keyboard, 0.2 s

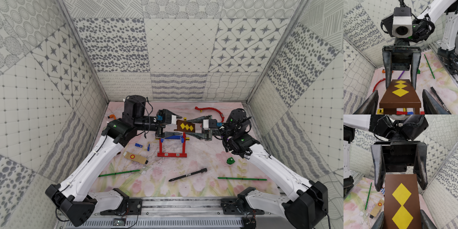R 74 509 351, -100 -2 5, 6 -43 90, 46. L 29 479 339, 97 24 8, -3 43 -90, 62. Camera 881, 0 77 64, 100 0 0

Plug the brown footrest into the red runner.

R> x46 L> f1 x40
